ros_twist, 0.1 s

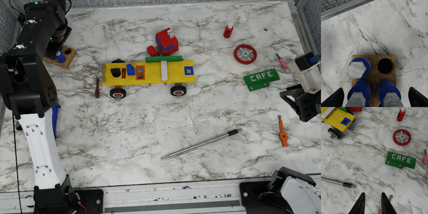R 234 -309 213, 58 33 -75, 49 -87 0, 23. L 532 399 66, 22 47 -86, 92 -39 2, 86. Camera -24 27 790, 38 -1 -93, -5 -100 -1

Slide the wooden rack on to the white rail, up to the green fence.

right_twist: {linear: {x: 0.000, y: 0.000, z: 0.000}, angular: {x: 0.00, y: 0.00, z: 0.00}}
right_gripper: {position: 0.023}
left_twist: {linear: {x: 0.000, y: 0.000, z: 0.000}, angular: {x: 0.00, y: 0.00, z: 0.00}}
left_gripper: {position: 0.087}
